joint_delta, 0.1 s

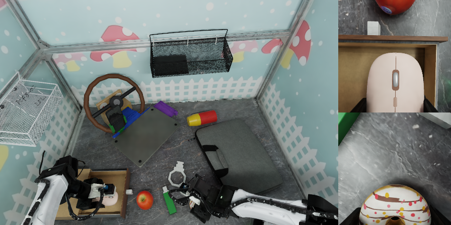R joints 57 74 31 -29 0 0, 134 -102 21, 17 26 -95, 83 -55 -1, 71. L joints 17 71 45 -72 22 111, 162 288 88, -1 -41 -91, -100 2 0, 57. Camera -50 1 861, 64 0 -77, -4 -100 -3

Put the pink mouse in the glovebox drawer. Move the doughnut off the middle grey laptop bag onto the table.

R500500500500500500493 L496509453575497497494
